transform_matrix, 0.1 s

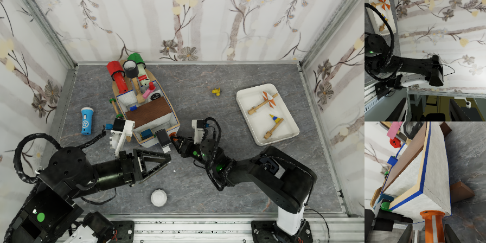R 322 59 70, 61 74 -28, 33 -56 -76, 37. L 142 79 377, 30 -94 -16, -11 -20 97, 54. Camera 2 36 858, 45 0 -89, 0 -100 0
right matrix: 0.721 0.330 0.609 0.322 -0.372 -0.558 0.742 0.059 0.585 -0.761 -0.280 0.070; gripper: 0.037
left matrix: 0.949 -0.108 0.296 0.142 0.271 -0.203 -0.941 0.079 0.162 0.973 -0.163 0.377; gripper: 0.054

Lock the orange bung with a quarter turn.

right matrix: 0.732 0.317 0.604 0.320 -0.355 -0.578 0.734 0.058 0.582 -0.752 -0.310 0.063; gripper: 0.038
left matrix: 0.949 -0.106 0.296 0.142 0.270 -0.205 -0.941 0.079 0.161 0.973 -0.166 0.377
